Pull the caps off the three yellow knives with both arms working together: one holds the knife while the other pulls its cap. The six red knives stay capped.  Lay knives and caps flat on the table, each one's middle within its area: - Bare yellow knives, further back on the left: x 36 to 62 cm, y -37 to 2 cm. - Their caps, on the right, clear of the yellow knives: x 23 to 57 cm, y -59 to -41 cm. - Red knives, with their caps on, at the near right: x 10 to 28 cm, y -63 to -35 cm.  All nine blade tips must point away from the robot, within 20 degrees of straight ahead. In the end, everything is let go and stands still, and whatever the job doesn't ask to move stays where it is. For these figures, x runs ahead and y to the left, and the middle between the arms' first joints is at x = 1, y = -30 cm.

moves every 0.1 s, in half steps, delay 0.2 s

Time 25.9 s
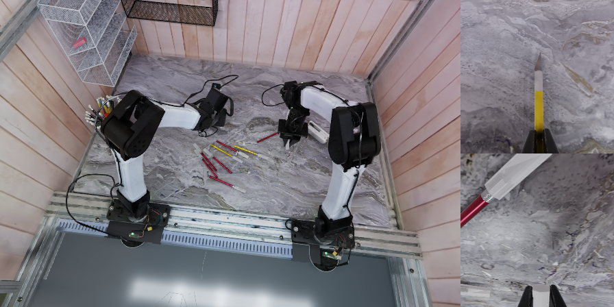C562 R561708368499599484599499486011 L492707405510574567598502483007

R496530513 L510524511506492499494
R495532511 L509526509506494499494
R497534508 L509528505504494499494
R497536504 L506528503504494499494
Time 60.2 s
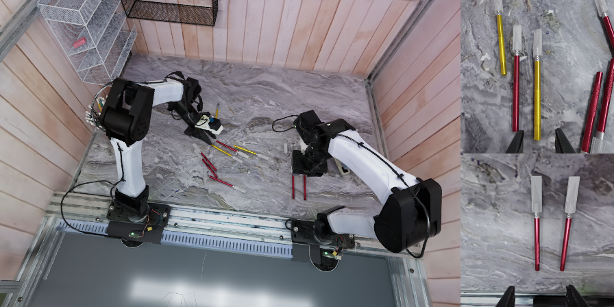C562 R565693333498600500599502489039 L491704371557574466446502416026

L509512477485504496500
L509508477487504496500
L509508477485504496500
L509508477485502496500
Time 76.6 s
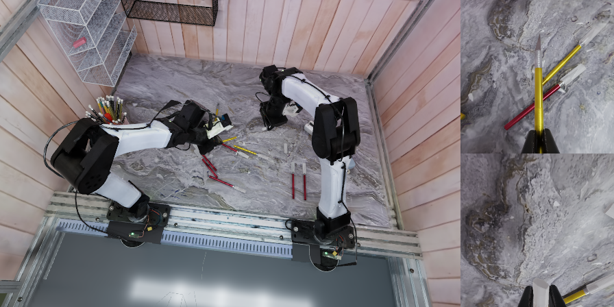C562 R543702385495600498536500407011 L499698367562574526537502407007

R504494503 L490510485
R501494504 L490510487
R499494504 L493506491
R499494504 L497502496
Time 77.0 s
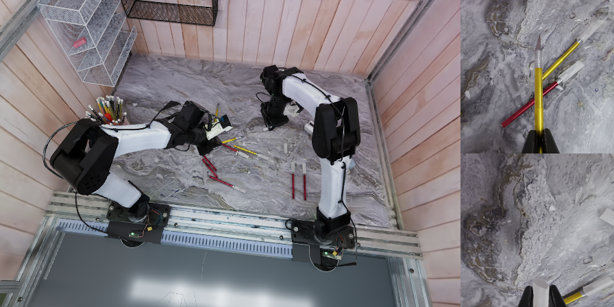C562 R544702385496600497536499407011 L498699366562574524536500407007

R499494504
R499494504
R499494504
R499494504
R499494504
R499494504
R499496504
R498498502
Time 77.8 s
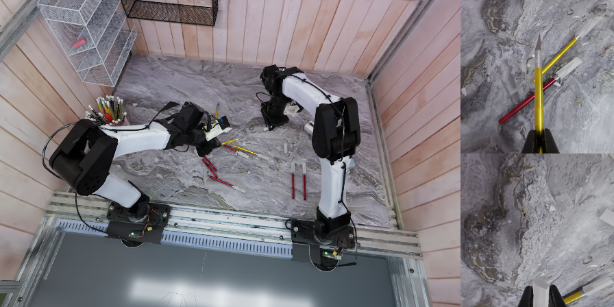C562 R544701385496600498536499407011 L497699365562575524536500407007

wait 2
R502500502500494500490 L497500506500496500494
R504500501500490502490 L494502513500490500494
R508502503500476502490 L488504528502476500494
R512504502499466504490 L483506543502464500494
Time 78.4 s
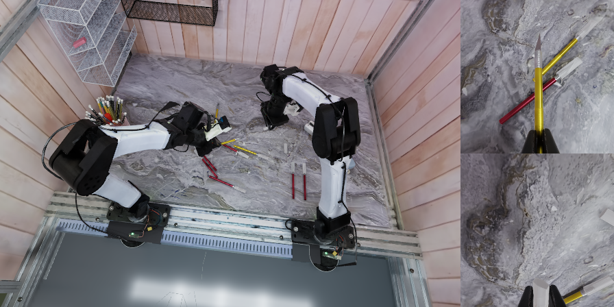C562 R545701385496600498538500407011 L497699366562574524536500407007

R514506500499456504490 L478506559502452500494
R516508500497450504490 L475504570504444497494
R514510496495446507490 L474506574504440497494
R512512496493444507490 L472510574502438498494
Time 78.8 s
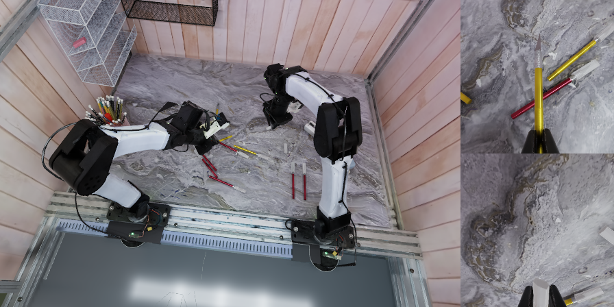C562 R548701386496600498553500415011 L495699371558574534551500414007

R512514496493442507490 L470512577502438500494
R510516497493442507490 L470510579504436499494
R509520495491442505490 L473504582506436497494
R512522496491442505490 L475494586510436497494
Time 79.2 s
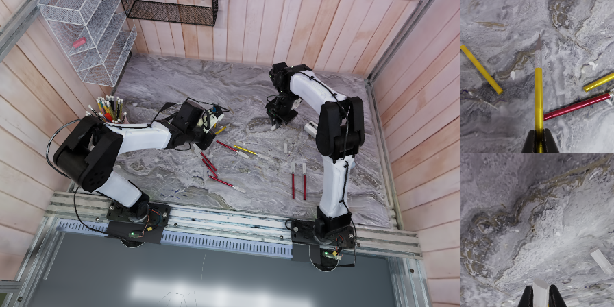C562 R551701387495600496573501432011 L490703378546576546571500429007

R512522496491442505490 L475488588511436494494
R512522496491442505490 L473488586512436496494
R512520496489442506490 L471492585510434497494
R512520496489442506490 L469494583510434497494
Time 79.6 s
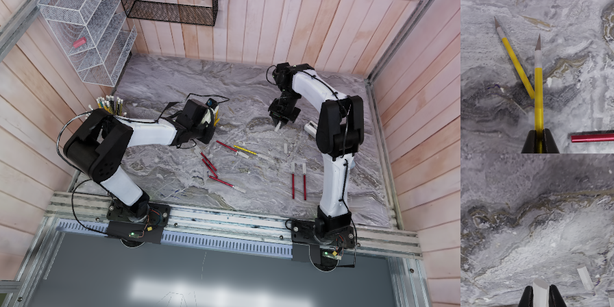C562 R554702387496600492589500454011 L487704387533575558587501450007

R511526494490448503490 L468502575508438499494
R511530492490452503490 L468510565508444499494
R507544493492464503490 L472526548506458501494
R503554494492476501490 L476536533506468501494
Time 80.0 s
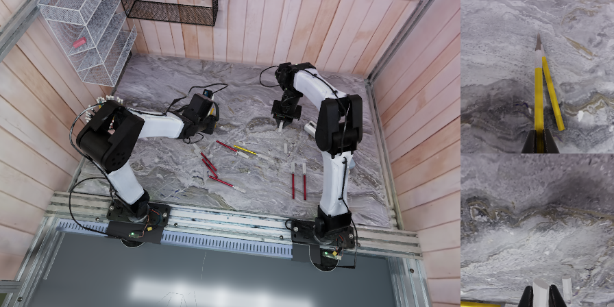C562 R556703388497599489598501478011 L485704397518573565596500474007

R501552494494486501490 L483528526506478501494
R499554494494492501490 L491522521508484499494
R497550494496496501490 L490520519508486499494
R497548496 L490524515508488501494
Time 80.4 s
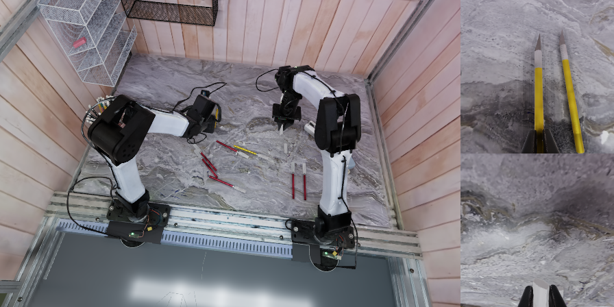C562 R557708387498599487599500488011 L483709400512574566598501482007

R497546494 L487528512506488503494
R497544494 L487528510504488503494
R497544494 L489524512504490501494
R497544494 L491526509504490501494
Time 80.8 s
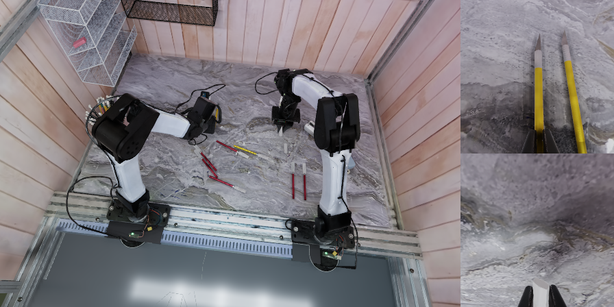C562 R557711387498599488599500488011 L483712400511573567599500483007

R497540492 L489522508504490501494
R497536492494500503490 L489518508504490503494
R497530492494500503490 L489514508503490504494
R497528492494500503490 L489514506503490504494
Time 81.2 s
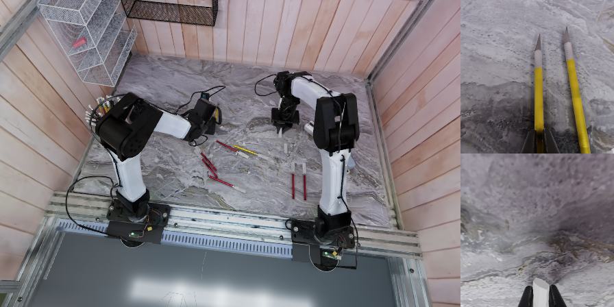C562 R557713388498599488599500489011 L483713401512572568599500483007

R497526490494500503490 L489514506503490504494
R497526490494500503490 L489514506503490504494
R497526490494500503490 L489514506503490504494
R497526490494500501490 L489514506503490504494
R496526488494500501490 L489514506503490504494
R497522490494500501490 L490512503501492504494
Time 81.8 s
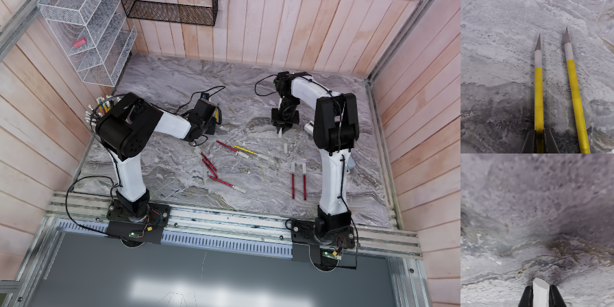C562 R557714388498599488599500489011 L483713401511572568599500484007

R497518492 L492512499499496504494
R497518492 L493510495
R497518492 L495510495
R497518492 L495510495
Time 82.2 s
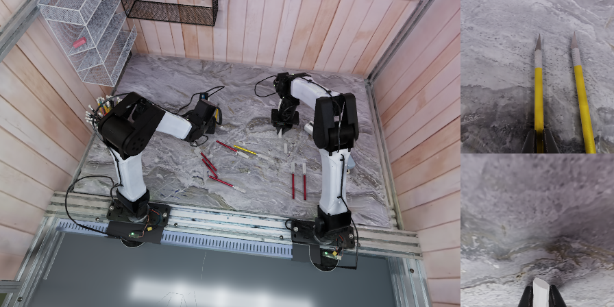C562 R557714388498599487599500489011 L482714402509571570599500487007

R497518492 L495510495
R497518492 L495510495
R497516492 L495510495
R499516492 L495510495
R499516492 L497510494
R499516492 L497510494
R499516492 L497510494
R499516492 L497510494
R499516492 L497510494
R499516492 L497510494
R499516492 L497510494
R499516492 L497510494
R499516492 L497510492
R499510492 L499502492
R499502492 L497496492
R499502492496500501514 L499494492496500503514
R499500492496500501508 L499492492496500503508
R499496492496500501513 L497490494498500500512
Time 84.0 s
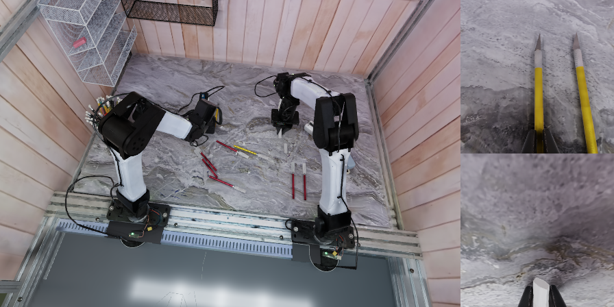C562 R557714388498599487599500489012 L482714402508571570599501488008

R499492494496500501505 L499488494498502500505
R499484494 L499478494
R497474494 L505468493
R497452494 L505444493
